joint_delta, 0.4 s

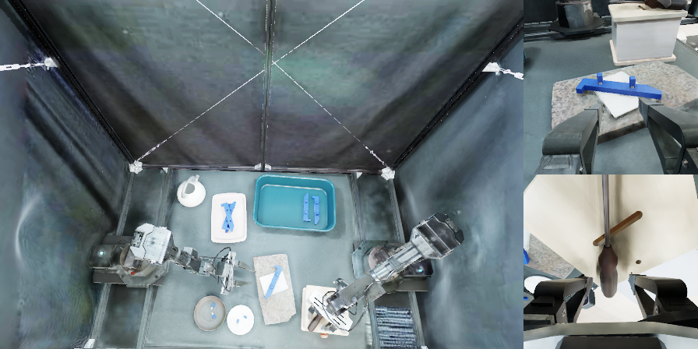R joints 33 -13 38 8 44 160, -209 -191 127, -28 23 -93, -65 -76 1, 46. L joints -7 23 57 0 -70 1, -60 33 72, -14 -98 -17, -99 14 0, 34. Camera -219 19 1258, 45 -1 -89, 2 -100 2

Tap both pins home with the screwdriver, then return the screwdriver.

R500501501500500500455 L500500502500500500501
